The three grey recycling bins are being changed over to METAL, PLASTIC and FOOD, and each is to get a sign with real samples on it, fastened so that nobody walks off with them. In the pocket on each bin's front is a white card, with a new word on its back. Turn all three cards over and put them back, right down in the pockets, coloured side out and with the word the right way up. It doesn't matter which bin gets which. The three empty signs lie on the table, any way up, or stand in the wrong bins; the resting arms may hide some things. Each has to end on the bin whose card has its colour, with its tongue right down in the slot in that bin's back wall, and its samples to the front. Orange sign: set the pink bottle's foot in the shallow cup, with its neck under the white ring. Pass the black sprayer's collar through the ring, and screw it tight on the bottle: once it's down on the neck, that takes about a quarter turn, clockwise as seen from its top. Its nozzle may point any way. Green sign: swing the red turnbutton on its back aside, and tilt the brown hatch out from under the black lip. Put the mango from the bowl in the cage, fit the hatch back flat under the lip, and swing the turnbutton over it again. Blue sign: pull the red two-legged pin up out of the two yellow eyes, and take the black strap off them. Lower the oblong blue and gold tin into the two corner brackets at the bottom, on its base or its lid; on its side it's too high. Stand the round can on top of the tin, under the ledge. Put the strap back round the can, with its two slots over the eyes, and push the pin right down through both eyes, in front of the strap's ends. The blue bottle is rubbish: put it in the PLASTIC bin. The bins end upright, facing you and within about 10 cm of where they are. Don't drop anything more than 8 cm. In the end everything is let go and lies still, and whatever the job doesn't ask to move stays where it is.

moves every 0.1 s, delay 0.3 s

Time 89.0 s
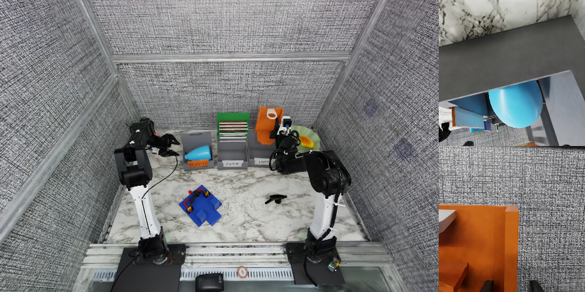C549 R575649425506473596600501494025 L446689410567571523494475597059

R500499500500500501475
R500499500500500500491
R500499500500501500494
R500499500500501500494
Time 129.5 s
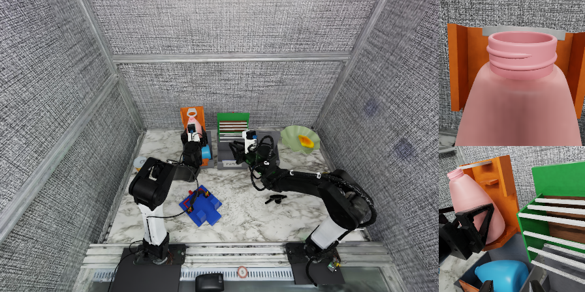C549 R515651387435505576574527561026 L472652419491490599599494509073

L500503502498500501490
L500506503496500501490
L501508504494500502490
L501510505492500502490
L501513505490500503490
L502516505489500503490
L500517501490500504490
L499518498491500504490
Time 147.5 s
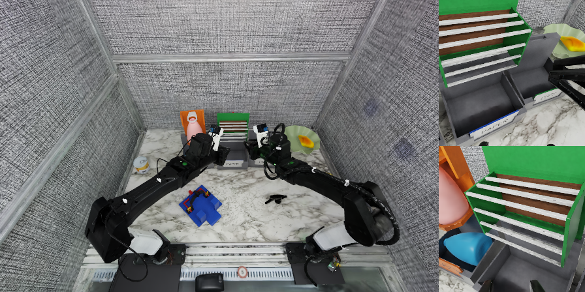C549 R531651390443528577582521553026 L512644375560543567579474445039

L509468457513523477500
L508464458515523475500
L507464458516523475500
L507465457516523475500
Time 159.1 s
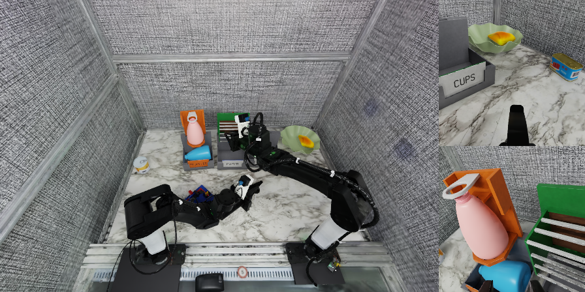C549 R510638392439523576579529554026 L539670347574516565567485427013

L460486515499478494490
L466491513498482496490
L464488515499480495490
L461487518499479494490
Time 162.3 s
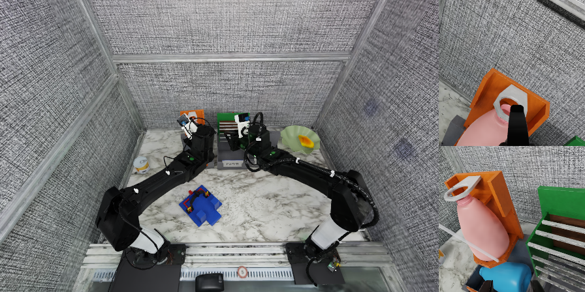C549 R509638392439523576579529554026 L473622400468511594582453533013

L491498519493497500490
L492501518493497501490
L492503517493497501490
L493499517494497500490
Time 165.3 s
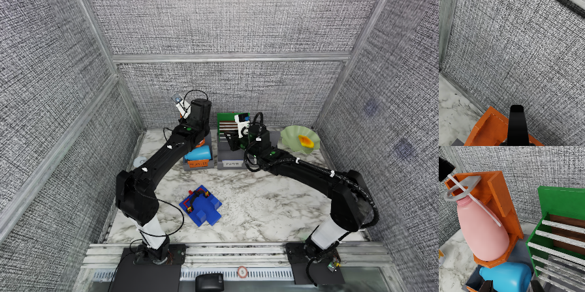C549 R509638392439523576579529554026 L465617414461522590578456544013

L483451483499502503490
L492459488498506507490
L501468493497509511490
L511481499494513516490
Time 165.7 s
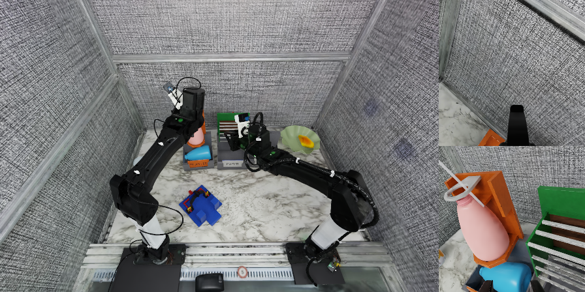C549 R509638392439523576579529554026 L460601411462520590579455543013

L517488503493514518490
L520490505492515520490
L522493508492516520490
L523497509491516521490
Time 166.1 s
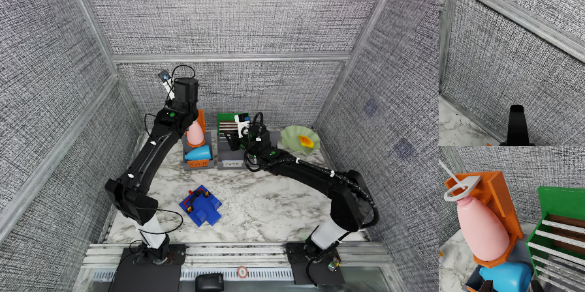C549 R509638392439523576579529554026 L462595411468519593586465537013

L524498509491516521490
L524496508492516520490
L523494508493515518490
L515492505497509511490
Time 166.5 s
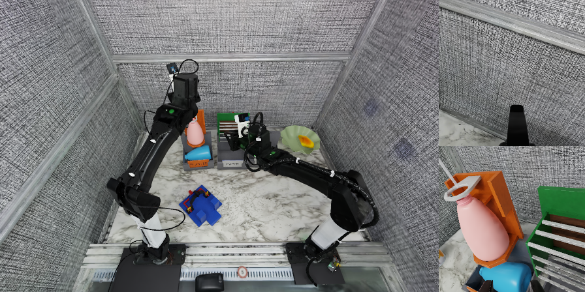C549 R509638392439523576579529554026 L469593414479521596596485524013

L507491502501504505490
L503499500501500501490
L503505500502498500490
L503510500502497499490
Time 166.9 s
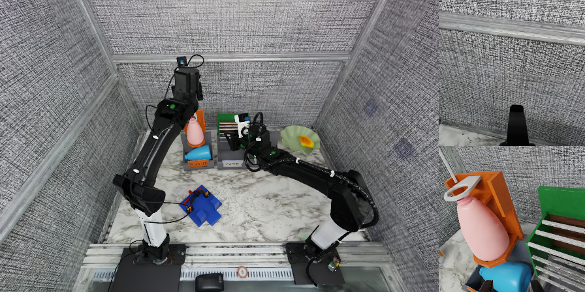C549 R509638392439523576579529554026 L472591416485522596598495517013

L501510499502496499490
L498501494505495498490
L496494491507494496490
L495496489508490495490
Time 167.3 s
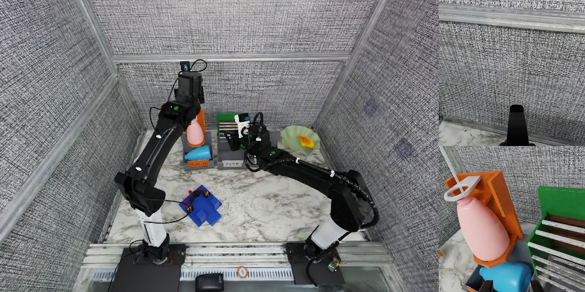C549 R509638392439523576579529554026 L473601419482526595598499519013

L495498489508486495490
L496503490507484495490
L496507491506483496490
L496510493505483496490
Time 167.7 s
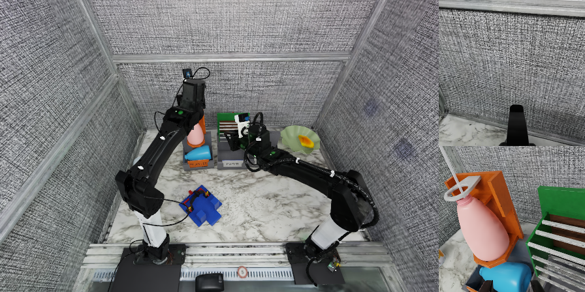C549 R509638392439523576579529554026 L472605419476525594597499525013

L497515495504483496490
L499519498505485494490
L501524500504487493490
L502523500506491491490
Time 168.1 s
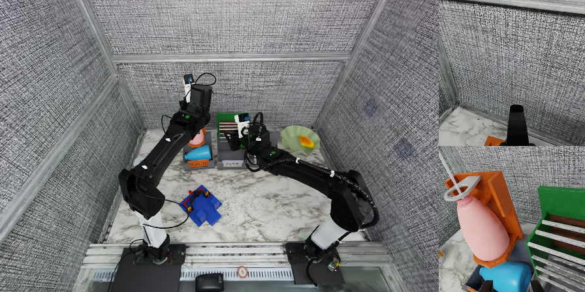C549 R509638392439523576579529554026 L470608417463522590592495539013

L503518499508495488490
L502515498509496486490
L500506495510497486490
L499495494510498487490
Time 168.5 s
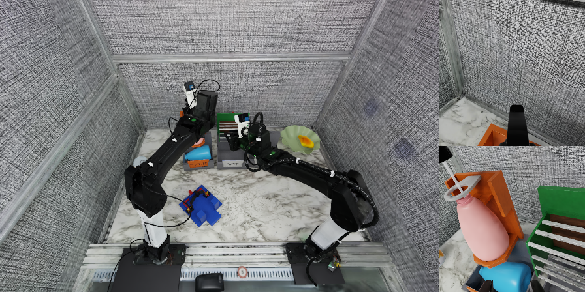C549 R509638392439523576579529554026 L470619418457523587588488547013

L498491492509498490490
L498489491508498492490
L498491491507499493490
L497493491505498494490
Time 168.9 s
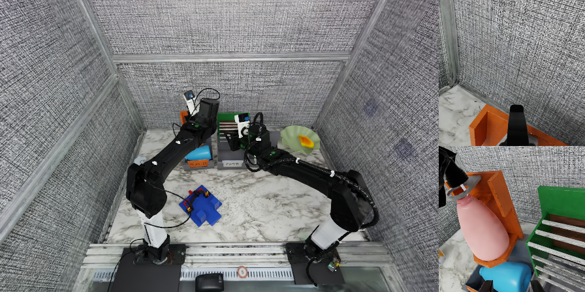C549 R509638392439523576579529554026 L470623418457523587585479548013

L497495492504498495490
L498492492504499496490
L498491492504499497490
L499490493503499498490
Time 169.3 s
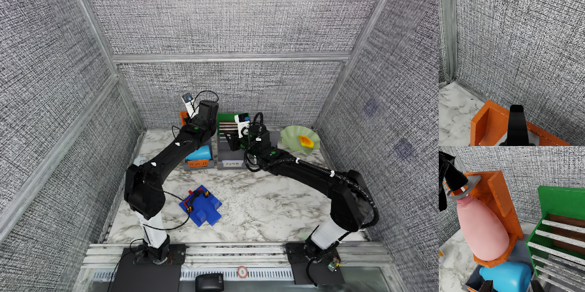C549 R509638392439523576579529554026 L469624417457523587584475548013

L499490493503499498490
L499490494503499498490
L499490494503499498490
L498491494
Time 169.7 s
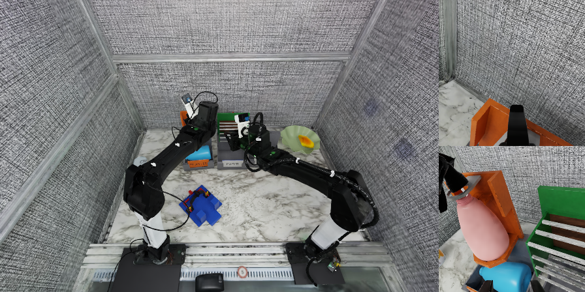C549 R509638392439523576579529554026 L469625417457523587584474548013

L498493495
L499496497
hold
L502502500
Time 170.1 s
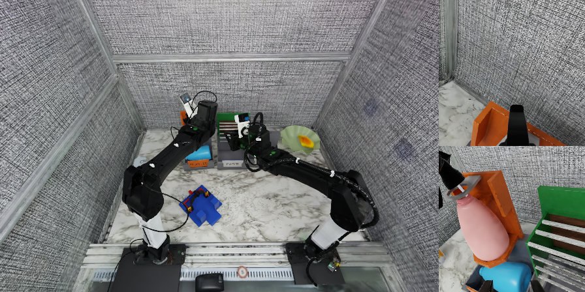C549 R509638392439523576579529554026 L468622415456521587583471548013

L502502501
L502502501
L501502501
L501502501
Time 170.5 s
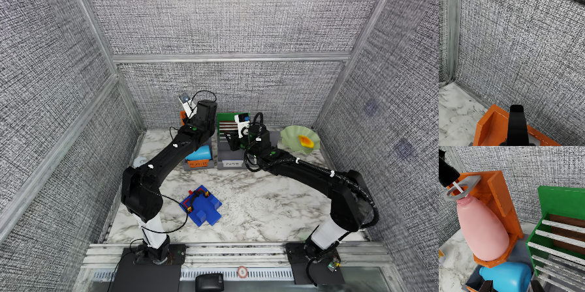C549 R509638392439523576579529554026 L468621415456521587582470548013

L501502501
L501502501
L501502501
L501502501
L500502501
L501502501
L501502501
L500502501
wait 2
L500504501500501498490
L499506500502501496490
L499508500503501495490
L498507499505501493490
L499500499505502493490
L499495499505502494490
L499493498504502495490
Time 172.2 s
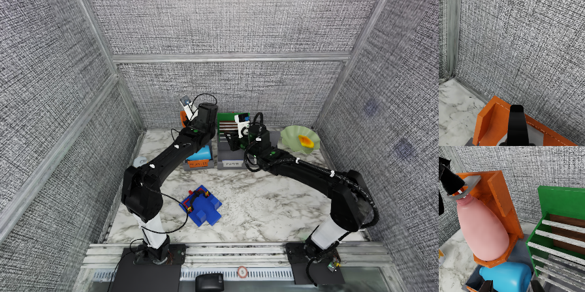C549 R509638392439523576579529554026 L468627415457522587582469549013

L498492498504501496490
L496492496504501496490
L495493496503501497490
L493494495503502497490
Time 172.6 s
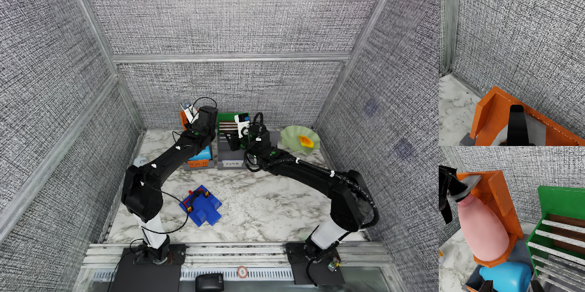C549 R509638392439523576579529554026 L469628415457522588581467548013

L493494495502502498490
L495494496500502500490
L496494498498501504490
L497495499496500506490
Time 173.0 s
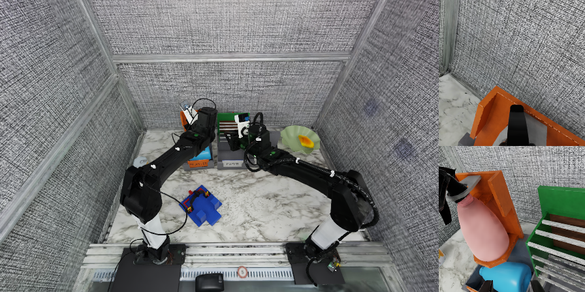C549 R509638392439523576579529554026 L468629414458520589581464546013

L498495499495500509490
L498496500494499510490
L498496500493499511490
L498496501492498512490
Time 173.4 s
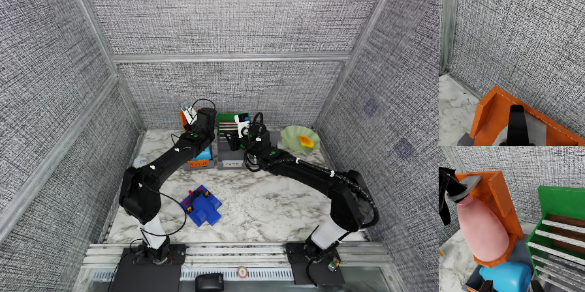C549 R509638392439523576579529554026 L469629415459521589583467546013

L499497501492498513490
L500497501493497513490
L501498501493498513490
L501498502493498513490
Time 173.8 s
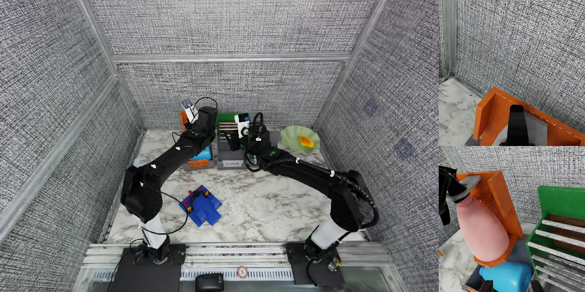C549 R509638392439523576579529554026 L469628415457522587585476548013

L502498502492499513490
L501500502494499510490
L501502501496499507490
L500504501497499504490
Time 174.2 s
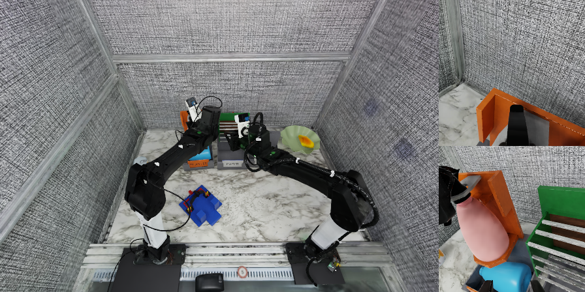C549 R509638392439523576579529554026 L470629416453522585586488550013

L500507501498499503490
L500509502498500503490
L501511502498500502490
L500511502498500503490
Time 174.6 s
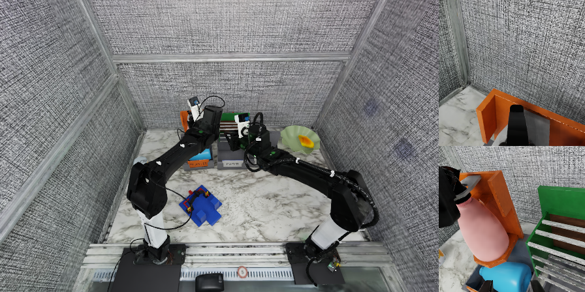C549 R509638392439523576579529554026 L471629416452522585586492551013

L500511501497500503490
L500511501496501503490
L501511501495501503490
L501511501495501503490
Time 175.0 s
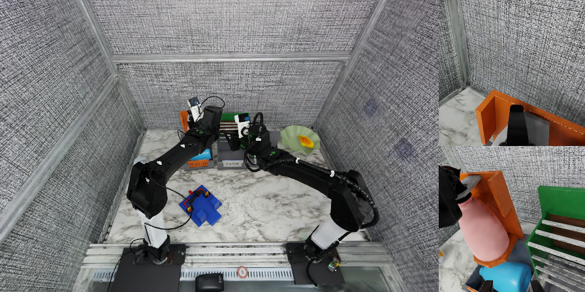C549 R509638392439523576579529554026 L470629416451520585585491551013

L501511501495501503490
L501511501495501503490
L501511501496501503490
L501511501496501502490
L501510501496501502490
L501510501496501502490
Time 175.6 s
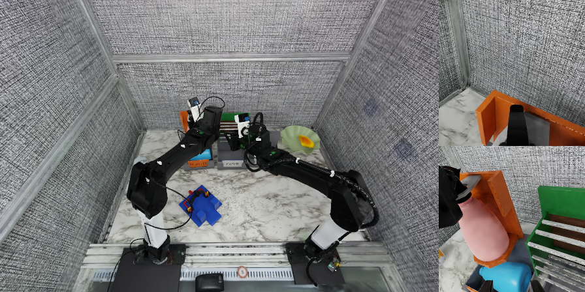C549 R509638392439523576579529554026 L471629416451520585585491551013

L501510501497501502490
L501509501
L501512501496501502490
L502515500494501503490
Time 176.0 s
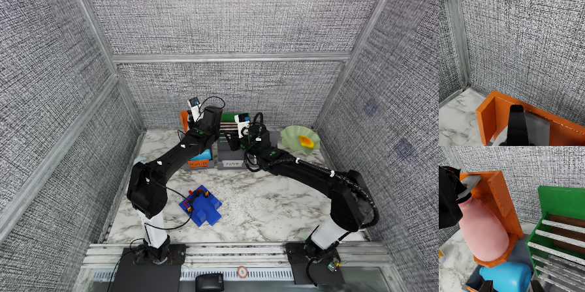C549 R509638392439523576579529554026 L471629416451520585586492551013

L504519500492502503490
L504522500490502504490
L502523500490508505490
L500524499490513505490
L501525499490519505490
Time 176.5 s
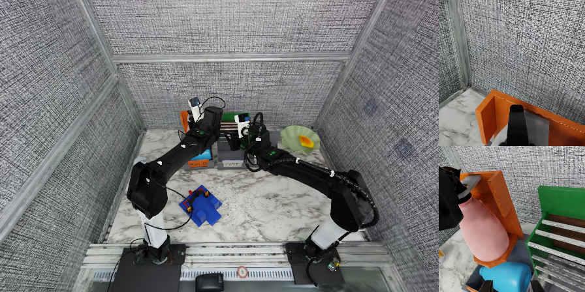C549 R509638392439523576579529554026 L471630416451520585586493551013

L502526499489523505490
L502527501488525506490
L502529500488525506490
L502530500487525506490
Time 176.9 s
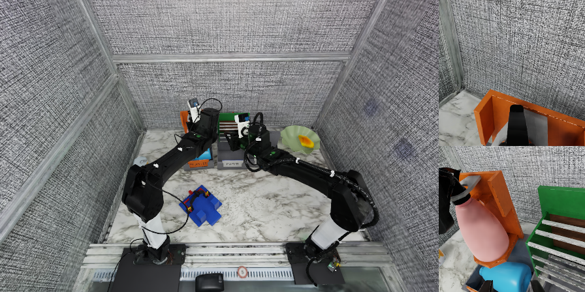C549 R509638392439523576579529554026 L471630415464520591592493538013

L502531500487525506490
L501532500487524506490
L501533499488524506490
L501534497487524506490
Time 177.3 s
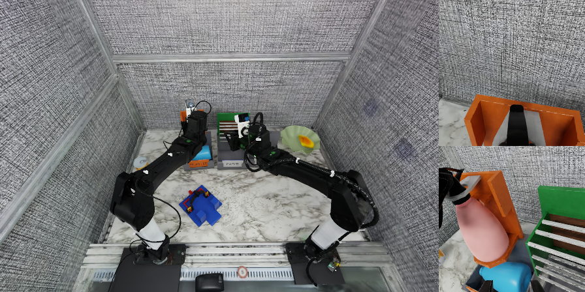C549 R509638392439523576579529554026 L472630416484520597598495517013

L500533496488524505490
L500532496488523505490
L500532495488523505490
L501531495488523504490
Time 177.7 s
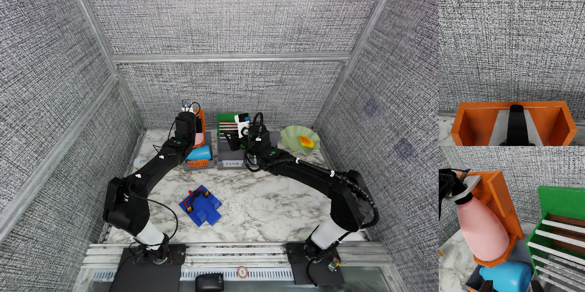C549 R509638392439523576579529554026 L472630416503521598600497497013

L500532494488523504490
R488508503502505499540 L500531493489521503490
R477516506505510498540 L501531493489520503490
R473520509507512497540 L501530494489517503490
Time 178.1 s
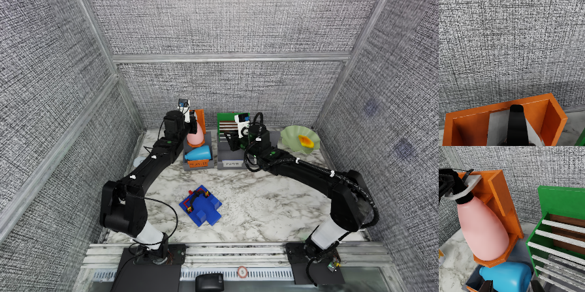C549 R509638392439523576579529554035 L472630416527521594596498473013

R473519513509516497529 L500529495489516503490
R477509517513520498519 L500528496489516503490
R481497518514520500506 L499528496489514502490
R478495517515520501500 L499527496489514502490
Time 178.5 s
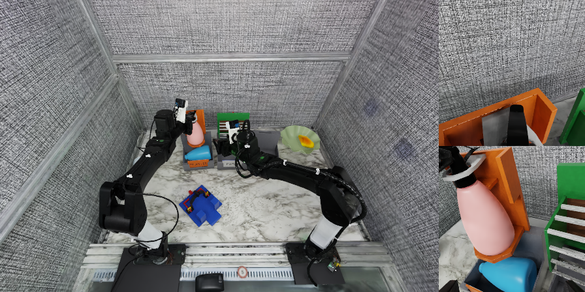C549 R498651392446526580584523549090 L473631415542521588590500457013

R479496518515521501500 L499526496489515502490
R481496517514520501500 L498526496489514502490
R480502515513520499500 L498525496490514502490
R479504514513521499500 L498524496490514502490
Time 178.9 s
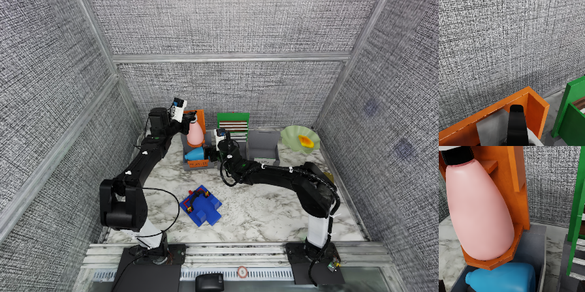C549 R489656395458519589590516540093 L473631415553522582584501445013

R481502514513520499500 L498523497490513501490
R480506512512520498500 L498522497490513501490
R480509512512520498500 L497521497491514501490
R484505512510518498500 L497521497491512502490
